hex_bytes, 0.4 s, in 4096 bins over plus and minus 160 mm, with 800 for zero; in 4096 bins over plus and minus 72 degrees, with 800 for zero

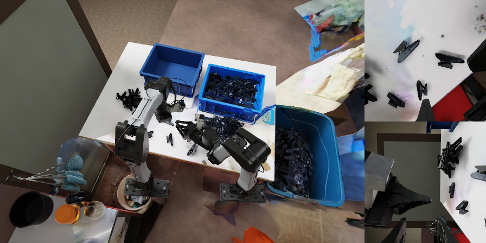R -27 823 415, -81 1 58, 0 100 -1, 39. L -99 829 443, 0 100 -2, 39 -2 -92, 0. Camera 959, -1 89 46, 100 1 0

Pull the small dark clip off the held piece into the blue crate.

7FA7F47FA8008008009638038007F7800800800FFF
